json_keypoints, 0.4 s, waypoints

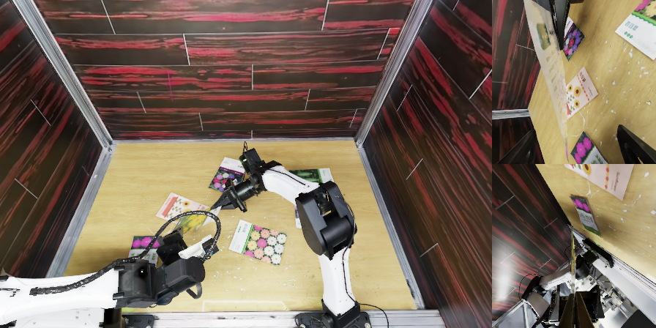R 305 38 159, -33 88 -35, -44 -47 -76, 3. L 193 108 167, 86 -10 -50, -49 -42 -76, 80. Camera -115 -64 883, 63 0 -77, -1 -100 -1
{"right": {"points": [344.2, -67.4, 201.2, 309.6, 43.1, 167.5, 299.5, 32.2, 149.9]}, "left": {"points": [90.5, 120.0, 227.2, 168.8, 87.5, 128.7, 218.2, 129.4, 204.7]}}

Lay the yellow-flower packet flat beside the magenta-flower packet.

{"right": {"points": [346.5, -71.9, 193.0, 309.4, 38.0, 160.6, 300.2, 28.7, 145.5]}, "left": {"points": [129.5, 107.0, 213.1, 210.8, 71.1, 118.0, 258.2, 115.4, 195.4]}}
